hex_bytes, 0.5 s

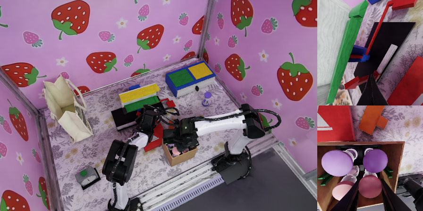R 123 975 417, 5 98 21, 92 -13 37, 43. L -88 1016 601, -17 57 80, 60 71 -38, 0. Camera 1096, 0 83 56, 100 1 0

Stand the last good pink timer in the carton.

8027FD7F78047F6813AA4800800800800800800FFF
